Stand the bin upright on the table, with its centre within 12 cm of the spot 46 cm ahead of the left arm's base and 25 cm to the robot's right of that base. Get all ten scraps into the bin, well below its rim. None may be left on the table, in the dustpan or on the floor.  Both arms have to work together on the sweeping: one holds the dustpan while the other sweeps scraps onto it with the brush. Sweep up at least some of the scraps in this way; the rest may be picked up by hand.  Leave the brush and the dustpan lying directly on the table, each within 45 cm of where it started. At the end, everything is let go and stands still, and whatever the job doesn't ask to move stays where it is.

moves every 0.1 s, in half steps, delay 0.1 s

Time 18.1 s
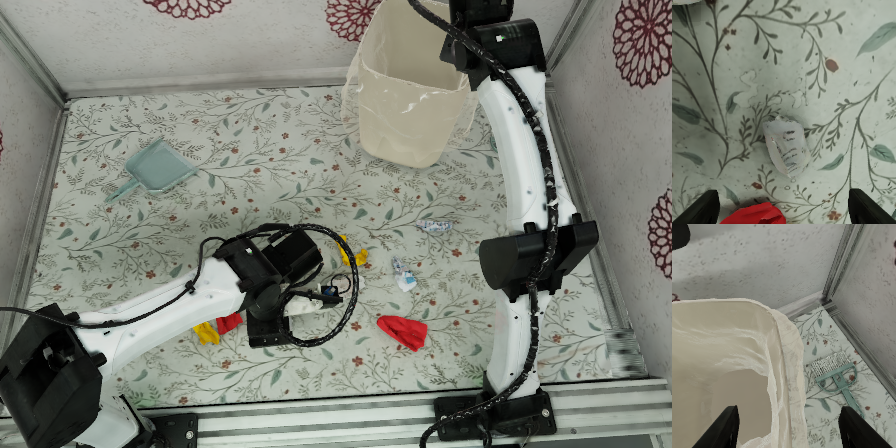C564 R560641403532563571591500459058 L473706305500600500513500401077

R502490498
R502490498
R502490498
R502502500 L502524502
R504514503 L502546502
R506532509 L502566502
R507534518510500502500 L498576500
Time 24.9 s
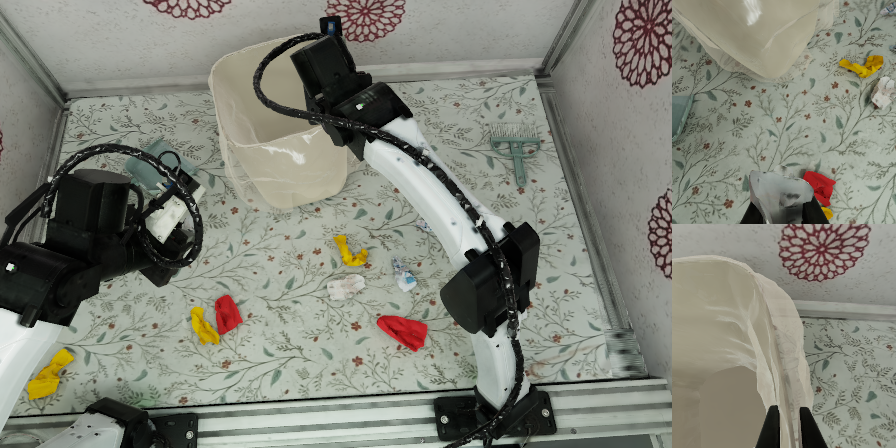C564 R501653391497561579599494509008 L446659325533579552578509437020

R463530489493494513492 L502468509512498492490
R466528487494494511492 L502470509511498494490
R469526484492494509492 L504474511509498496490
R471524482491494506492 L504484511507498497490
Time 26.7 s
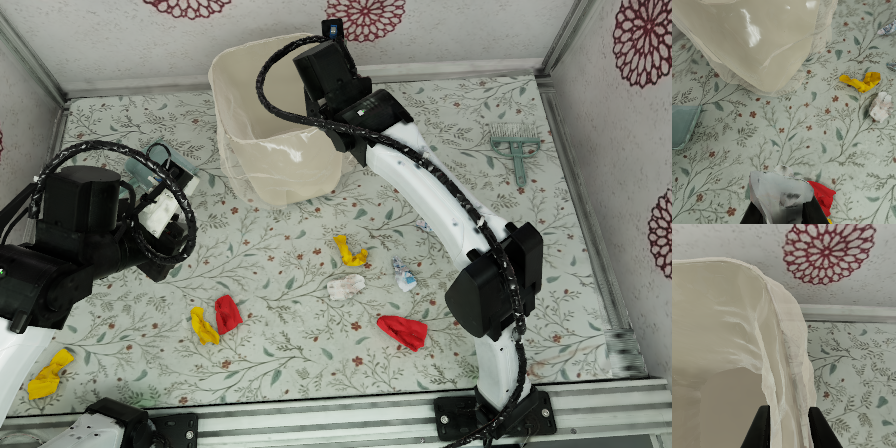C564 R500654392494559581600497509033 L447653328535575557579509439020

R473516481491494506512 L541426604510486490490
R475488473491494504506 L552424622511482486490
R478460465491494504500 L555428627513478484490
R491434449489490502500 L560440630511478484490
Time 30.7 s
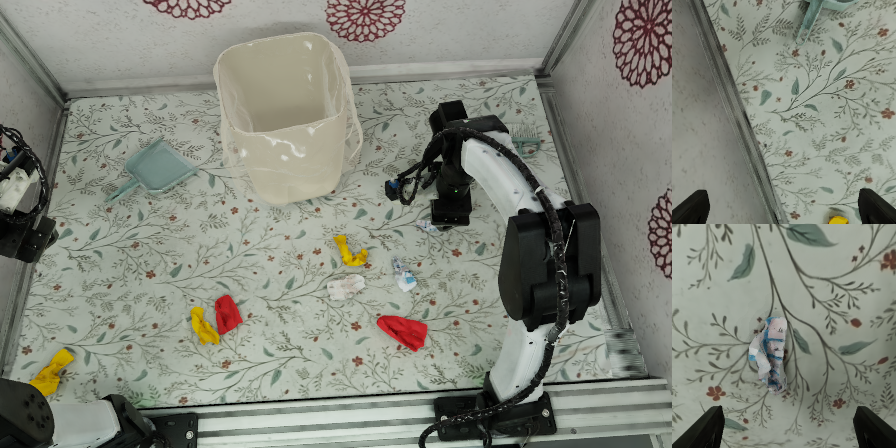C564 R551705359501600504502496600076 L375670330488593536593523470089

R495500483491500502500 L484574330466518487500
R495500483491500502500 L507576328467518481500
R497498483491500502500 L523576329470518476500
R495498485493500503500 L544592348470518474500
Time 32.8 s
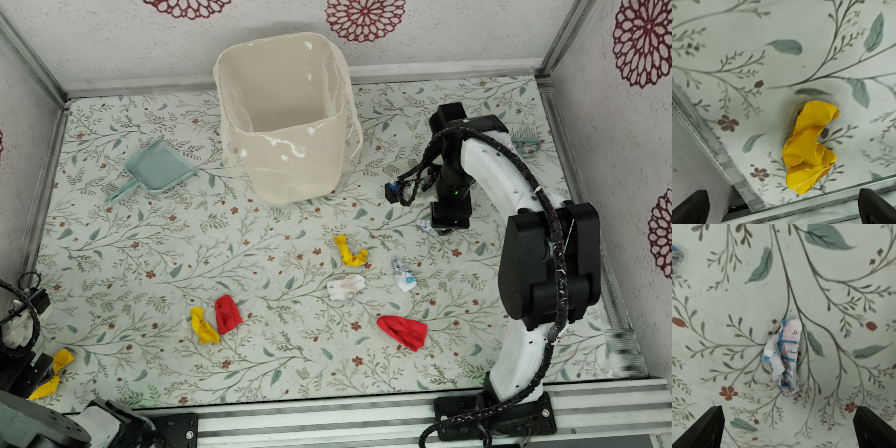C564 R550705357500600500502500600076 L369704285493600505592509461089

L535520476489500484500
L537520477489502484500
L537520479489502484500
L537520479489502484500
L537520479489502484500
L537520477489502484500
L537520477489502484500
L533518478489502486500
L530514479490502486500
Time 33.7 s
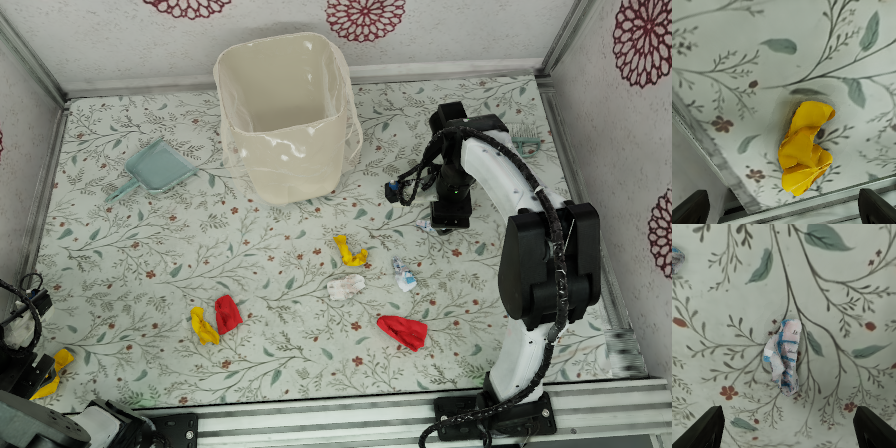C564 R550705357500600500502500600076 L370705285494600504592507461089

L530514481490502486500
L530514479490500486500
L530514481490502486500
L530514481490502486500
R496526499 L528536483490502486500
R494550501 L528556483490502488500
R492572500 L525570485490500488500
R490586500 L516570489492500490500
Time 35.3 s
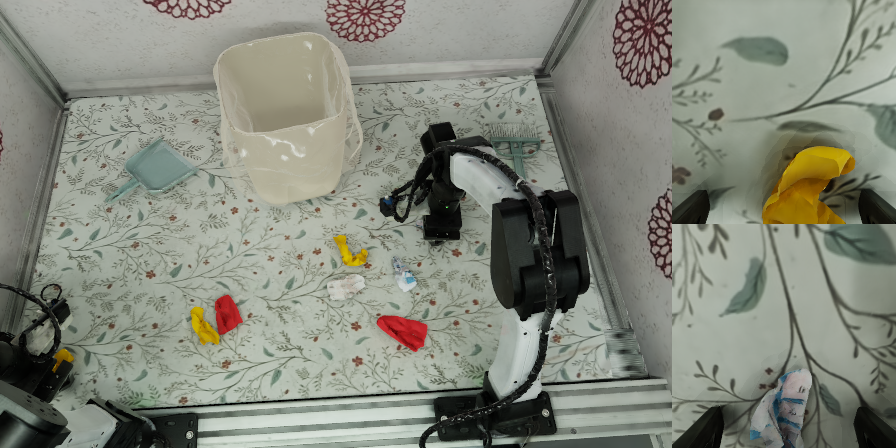C564 R549719357500600500501500600067 L371719284497600503592504461080

R499496494500502500460 L519496485493500493460
R499496494500502500462 L519496485493502493460
R501504496500502500472 L519504487493502493460
R499512496500504500489 L519512487493502493471
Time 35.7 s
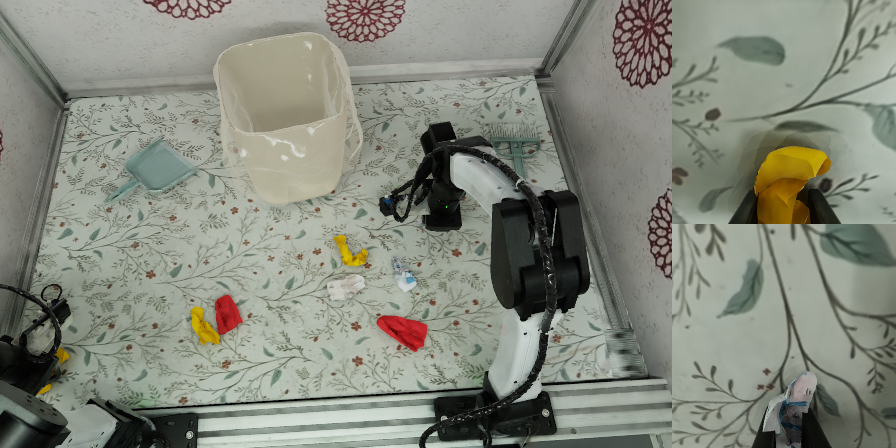C564 R549718358500600500501500600011 L371719284497600502592504461030

R499512496500504500489 L517512487493500493471
R499512496500504500490 L517512487493502493471
R499512494 L521512486493502493490
R499512494 L521512484493502493490
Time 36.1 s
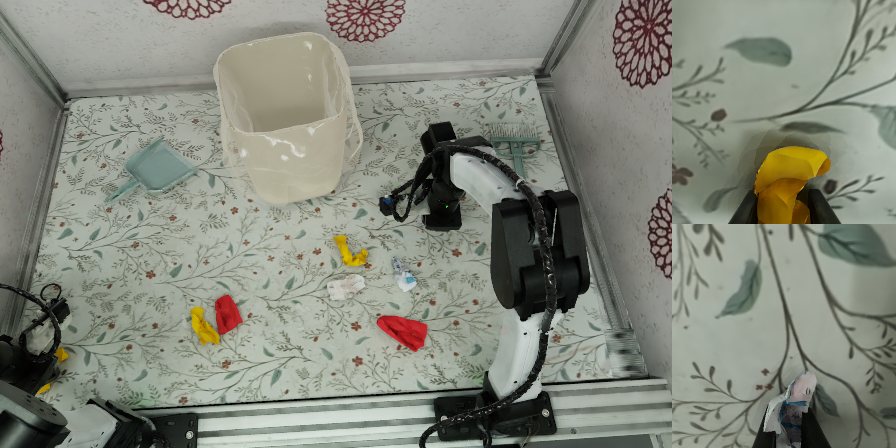C564 R549719358500600501501499600011 L371719284496600503592505461030

R501512494 L523512484494500491490
R501510494 L524512482492500490490
R499512494 L526512483492502490490
R499512494 L526512483492502490490
R499512494 L524512482492502490490
R499512494 L524512482492502490490
R499510494 L524512482492502490490
R501512494 L526512483492500490490
R501510494 L524512482492500490490
R499512494 L523510484492500490490
R501512494 L523510484494502491490
R501512494 L523510484494502491490
R499512494 L523510484492502490490
R499512494 L523510484494502491490
R499512494 L523510484494500491490
R501512494 L523510484494500491490
R501510494 L523510484494502491490
R499512494 L523510484494502491490
R499512494 L523510486494502491490
R499510494 L525510487494502491490
R501512494 L523510486494502491490
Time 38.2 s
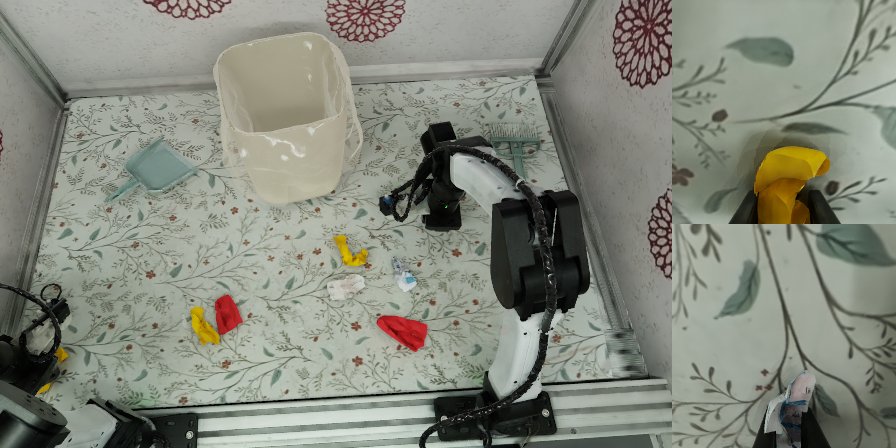C564 R549719358500600501502499600011 L370719284496600503592505461030

R501484494 L523510484494502491490
R501456494 L523510484494502491490
R503396494506514511490 L523510486494502491490
R506336499513524525490 L523510486494502491490
R495302513526536536490 L523484486494502491490
R488298520533544539490 L523458486494502491490
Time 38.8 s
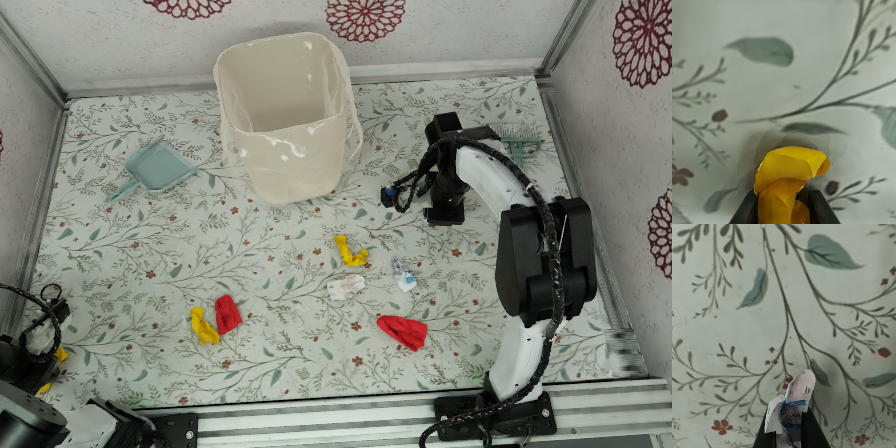C564 R548707358494600503507497600011 L370719284496600503592505461030

R457324534532544537490 L525406488502502488490
R432348548528544534490 L520362492514502489490
R411352558530544536490 L521352506523504486490
R397350560531544539490 L531364518524506480490
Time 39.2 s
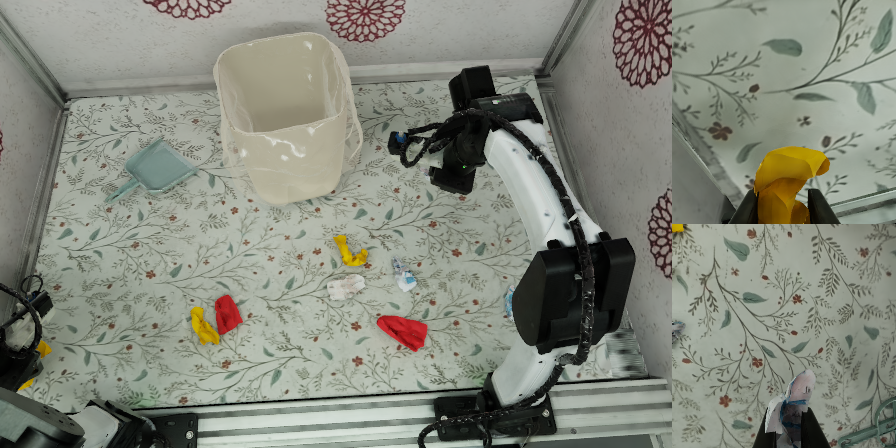C564 R542680365480595524528482594011 L368704285494600508592509462030

R394352553529544542490 L533394559520510481490
R393352549528544546490 L527412593517508487490
R391350538525542552490 L527424623514506490490
R390346530524540556490 L527432636515498495490
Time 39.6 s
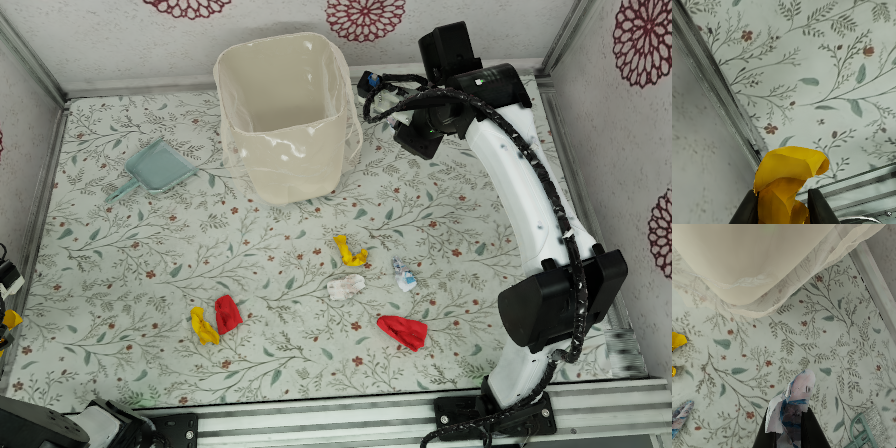C564 R524657373469585543548475584011 L368685296494598519590514458029

R390342522523538561490 L535432637517492495490
R389342513522534565490 L541432634517488495490
R388370533520534565490 L552432630520488494490
R383390559522534563490 L561434628520488494490
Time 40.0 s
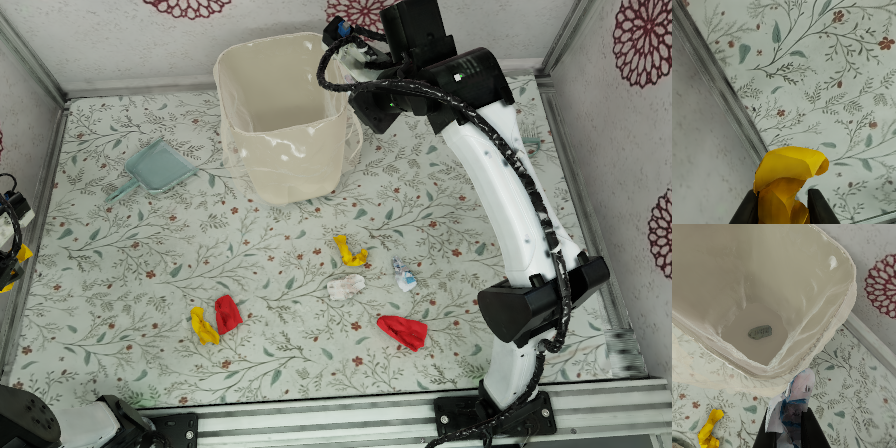C564 R505637374455570555565483574011 L373673320493595529588520456029

R378454595518534554490 L575438618520488492490
R377504619516536546490 L581436618520488492490
R397540612512530533490 L589436609522488490490
R416546600513526527490 L596434606523488488490
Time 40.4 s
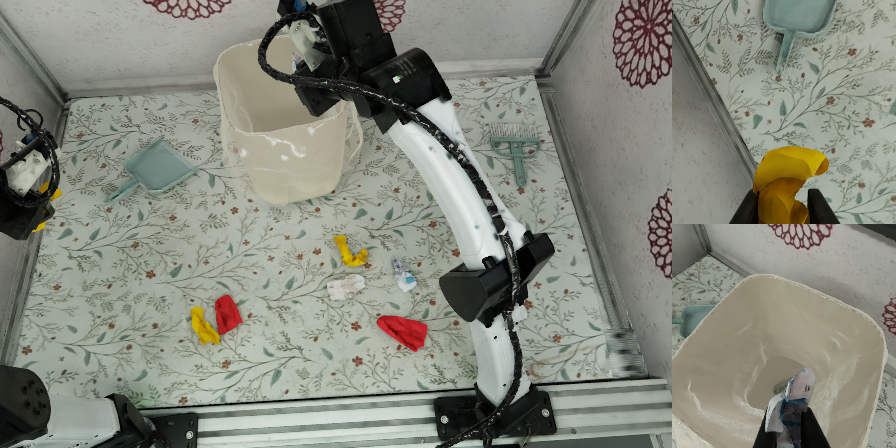C564 R484639384449561561575497566011 L386663341496592540588522458029

R448518571514520521490 L606432596523490486490
R467492555519514518490 L610428593525490485490
R482468539519510516540 L621426582526492481490
R490454531520508514540 L624424575527492479490
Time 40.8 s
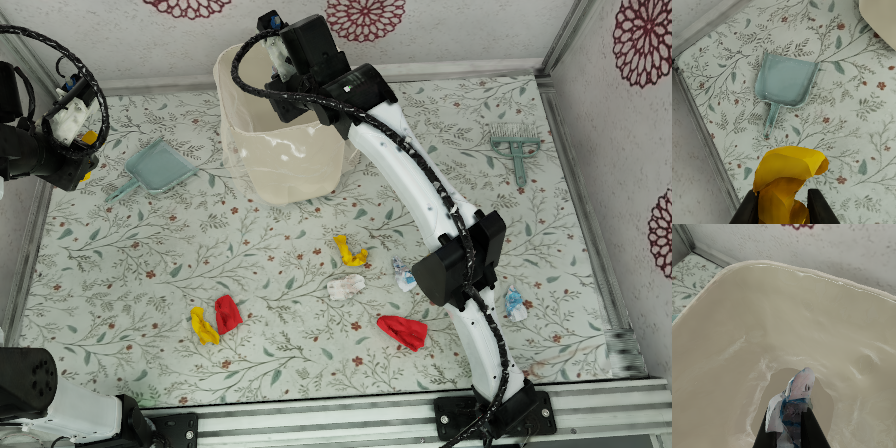C564 R475653392451562561579501561016 L405653357502586551589522459029

R493452525520508512540 L631420568527492477490
R495454524518508512524 L637416561527494475490
R509434508518508512516 L641414550528494473490
R525416488516506511505 L643414540526496470490
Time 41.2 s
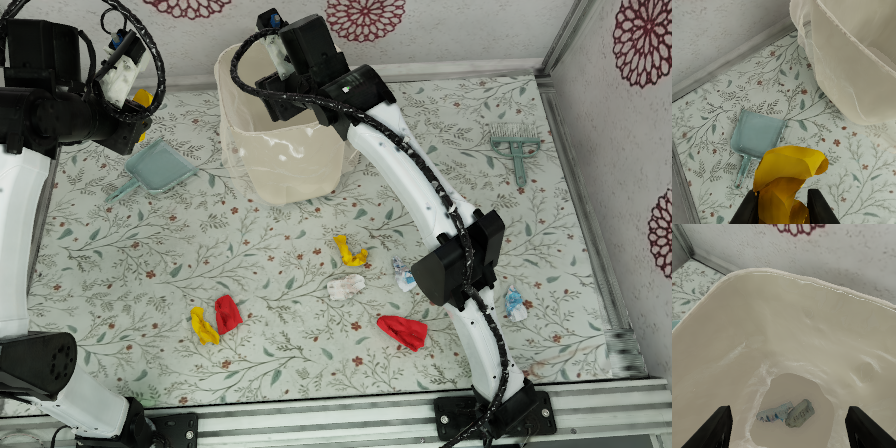C564 R475653393451561563579501561069 L429641367513579561590517459029

R559396450509510508500 L644420534525496468490
R592358414506514509500 L646426534523496466490
R626354398503520507509 L634452554523496468490
R644376399499524504509 L625470579526496468490
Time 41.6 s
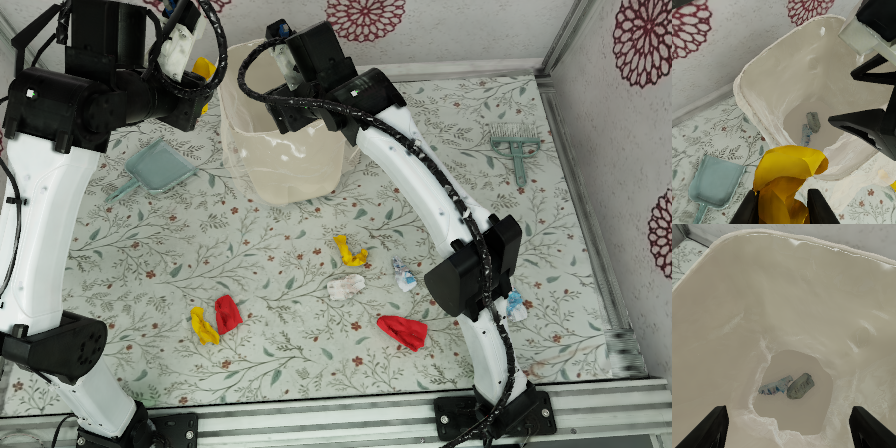C564 R481651384454567559580503559073 L455630370526569568590508457029

R663436436495528495500 L601516609523494476490
R675494471490530488500 L582544632524494480490
R677530491487528481500 L562564624519494487490
R675536493490524480500 L551574606514496490490
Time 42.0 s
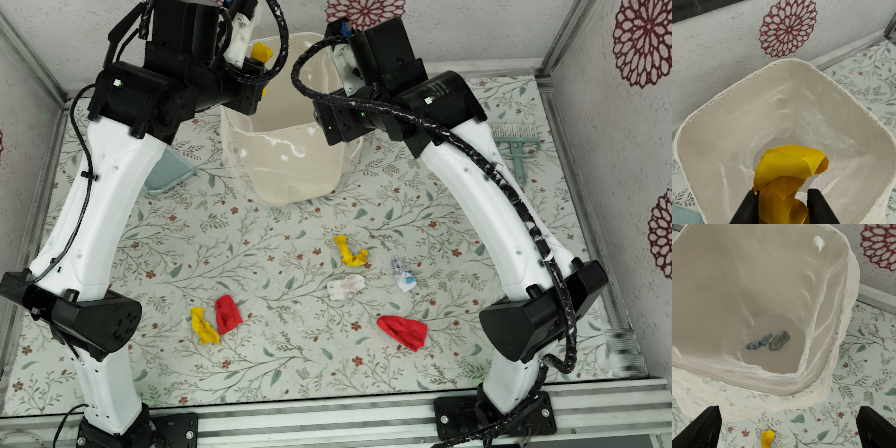C564 R506644372464573558587504549080 L472638384533563570590501457029

R665526481494520480500 L537558574511496494490
R659516470495516483500 L526542554509498494490
R653514456495514483500 L516512536511498494540
R649520447495512485500 L512492525513498494540
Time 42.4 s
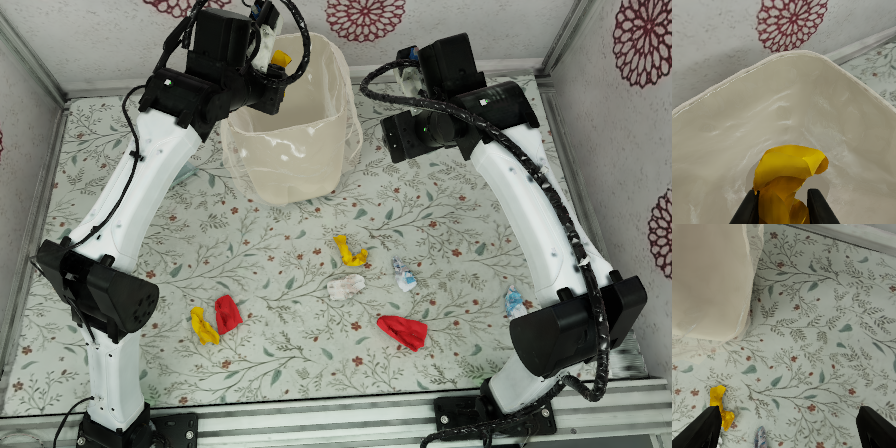C564 R533657369481584550593500537080 L476651394532564570591500458032

R641530434490512486500 L509486518511498496535
R633536424488512488500 L508486514509498498505
R623538414488510489500 L495460493511498498500
R616542404485510491500 L483434472511496498500
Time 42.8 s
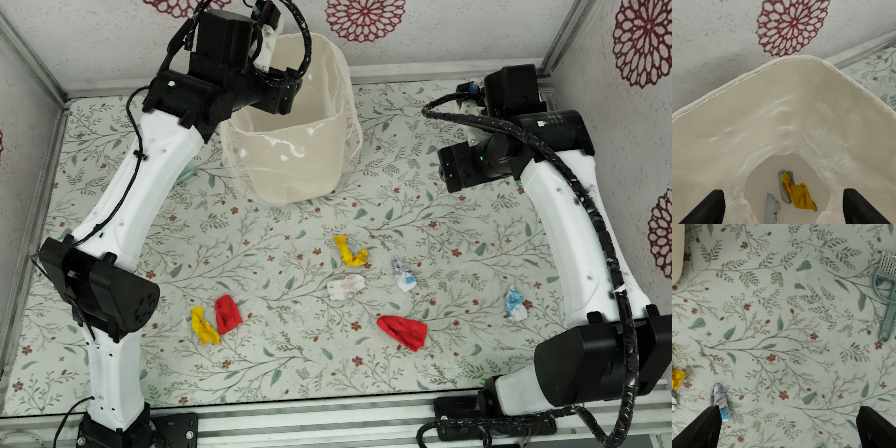C564 R556667358491591540596497527080 L477652395533563571591500458071

R604546394483510495500 L456406420506494503500
R593550388482510497500 L433374371503494505500
R576556378482510501500 L420384336497494507500
R566560370479510502500 L420412326492496511500
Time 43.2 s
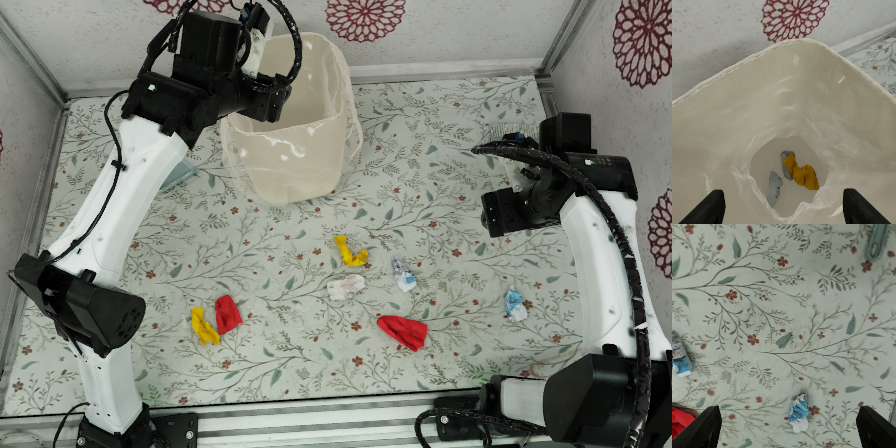C564 R574678339496596527598499518080 L471644384530565570592501460071

R547572383477510502500 L435496339477496516521
R534588397475512501500 L454566359464498519521
R519598432476510499500 L469618378455500522511
R517600463479512494500 L475630387453500520500
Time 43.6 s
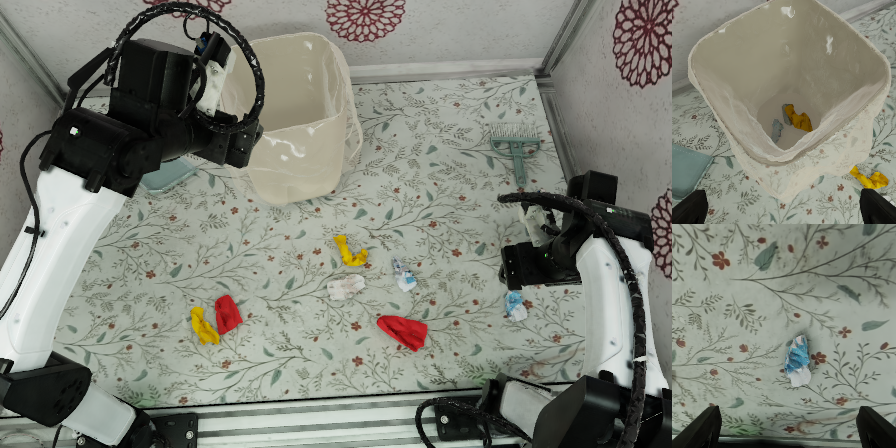C564 R580692319494599510599505509080 L462641359526574562592502460091

R519576496488510488500 L473620389458500518500
R519560508493510484500 L473606389464500516500
R518530514501508486500 L469598386467500514500
R516512513504506489500 L469598386467500514500
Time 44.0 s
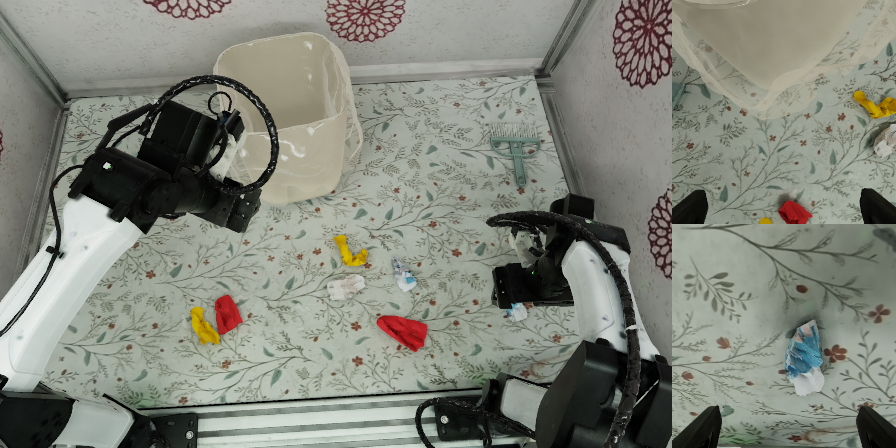C564 R581705315496600499600505505080 L458664341517590540591501458091

R515502509506506491500 L465600387467500514500
R513500507503504493500 L463602385467502514500
R512500502501504494500 L466610400464502516500
R510500502501502494500 L475618418464502516500
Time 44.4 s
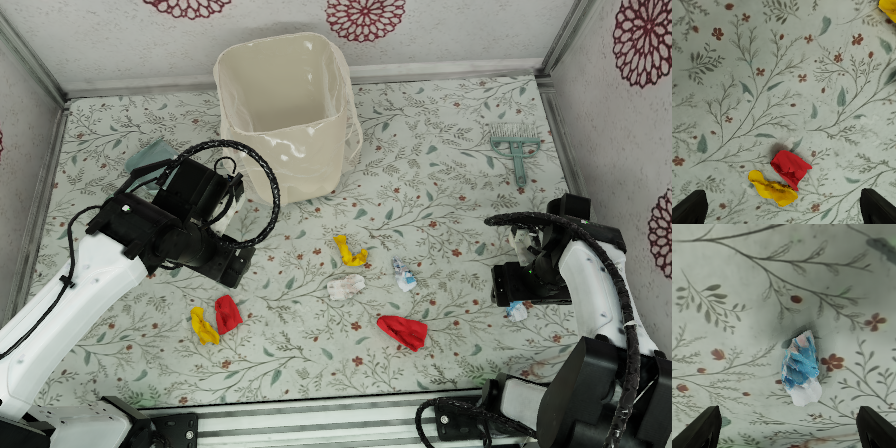C564 R581706316497600500600503504080 L453682323509597522590501457091

R510500502501502494500 L488614449469500512500
R510498502501502494500 L495614471473500511500
R510498502501502494500 L500590488480500506500
R510498502501502494500 L503568494487500504500
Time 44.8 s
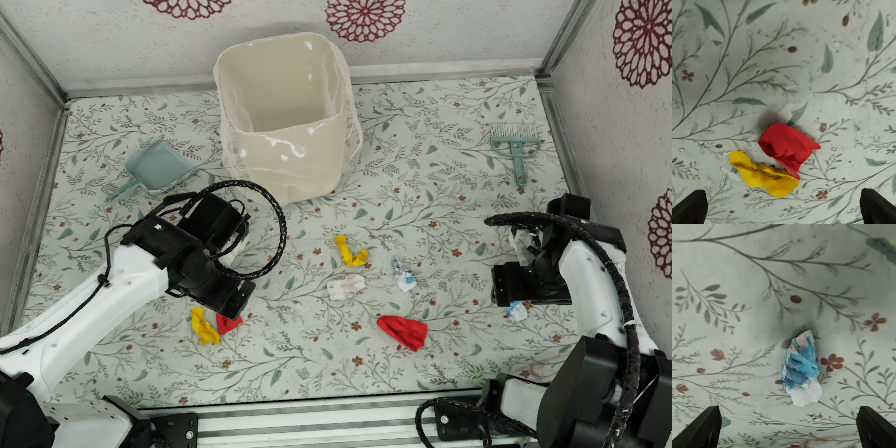C564 R581706316497600500600503504080 L450700314501600504590501456091

R510498502501502494500 L503534496494500501500
R510498502501502494500 L501516496
R508498502 L498510491
R506498501 L496510487493500503500
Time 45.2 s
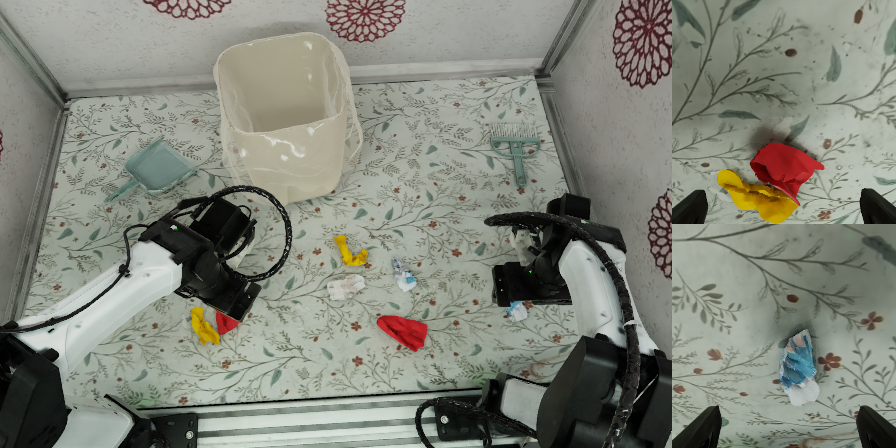C564 R582706316498600500600502503080 L451705315501600503590500456091

R504498503 L495510485493500503500
L495510485493500503500
L493510484493500503500
L493510484493500503500
L493508484493500503500
L493508484493500503500
L493508484493500503500
L495508485493500503500
L495508483493500503500
L493508484493500503500
L493508484493500503500
L493508484493500503500
L493508484493500505500
L493508484493500505500
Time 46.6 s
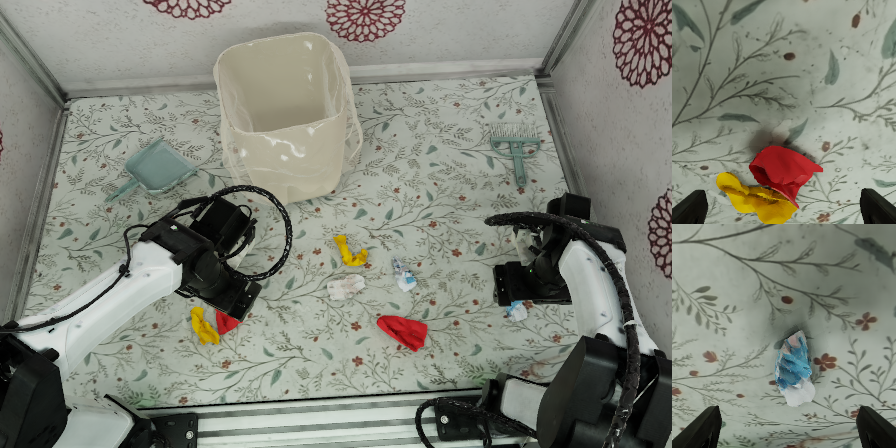C564 R582706317499600500600501503080 L451705315502600503590500456091

L493508484493500505500
L493508484493500505500
L493508484493500505500
L493508484493500503500
L492508486493500503500
L492508486493500503500
L492506486493500503500
L493506484493500503500
R504520499 L495528485493500503500
R508540500 L497550483493500503500
R509556498 L497566485493500503500
R510564500 L500568492
R511556504 L504554499
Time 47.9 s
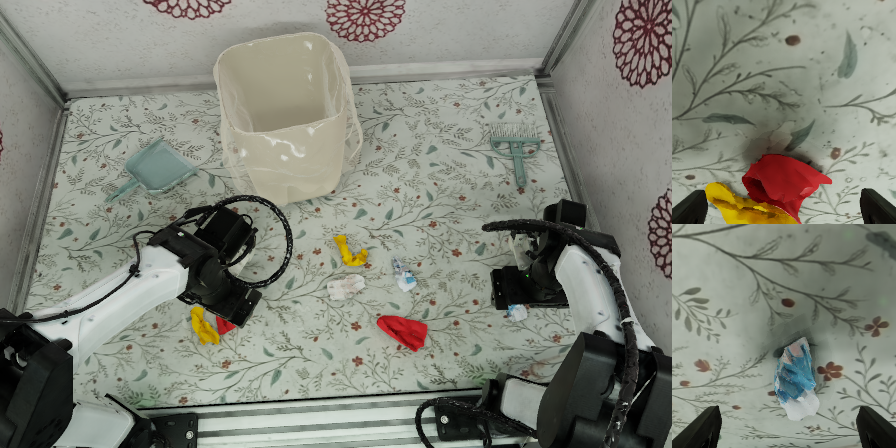C564 R582711316499600500600501502080 L450712313500600500590500456091

R511546506 L506542501
R509538508 L506534501
R507536503 L502534498
R506528499 L501524496
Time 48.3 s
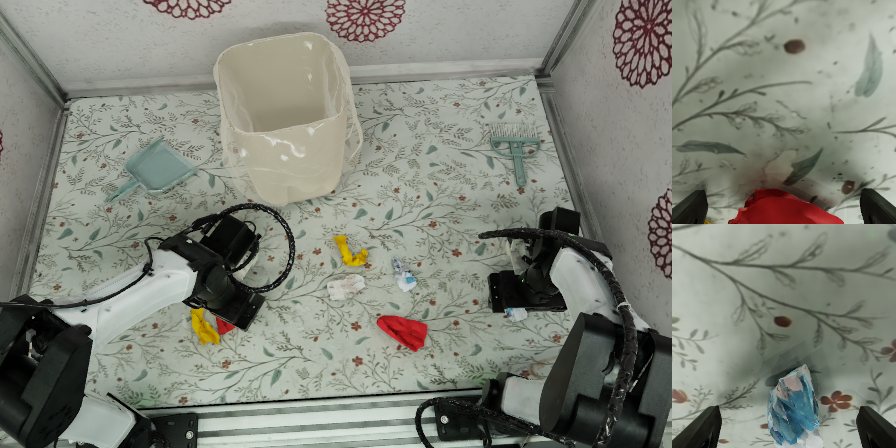C564 R583717317500600501600500502080 L450719314501600501590500456091

R505520497 L499516494
R505502497498498500460 L499504494498500502460
R503492494498498502460 L499492494498500502460
R505492493496498499460 L498492491498500502460
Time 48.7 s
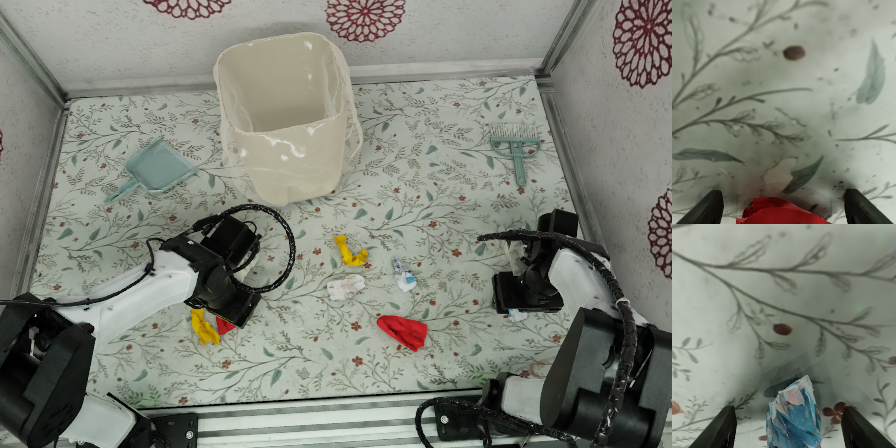C564 R583719317500600502600500502051 L451719314501600501590500456062

R505494497498498500460 L498492491498500502460
R505502497498498500469 L497500493498500502460
R504510499500498500482 L498510491498500502476
R504510499500498500482 L498508491498500502479
